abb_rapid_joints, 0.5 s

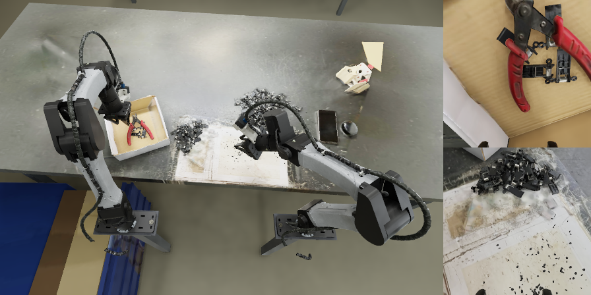R joints 32 71 41 -15 -22 -20, 256 -77 146, 36 67 -65, 88 -48 0, 39. L joints 9 113 93 -73 -1 14, 356 372 106, -4 1 -100, -8 -100 0, 40. Camera -173 -4 872, 49 -1 -87, 2 -100 2
T_ROB_R: MoveAbsJ [32.2,70.9,41.3,-14.9,-21.7,-19.8], vmax, fine, tool0;
T_ROB_R: g_MoveTo 38.7;
T_ROB_L: MoveAbsJ [9.4,112.6,93.3,-73.4,-0.7,14.2], vmax, fine, tool0;
T_ROB_L: g_MoveTo 39.8;

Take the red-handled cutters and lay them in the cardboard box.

T_ROB_R: g_MoveTo 39.9;
T_ROB_L: MoveAbsJ [9.4,109.9,94.6,-75.3,-0.4,14.2], vmax, fine, tool0;
T_ROB_L: g_MoveTo 39.5;
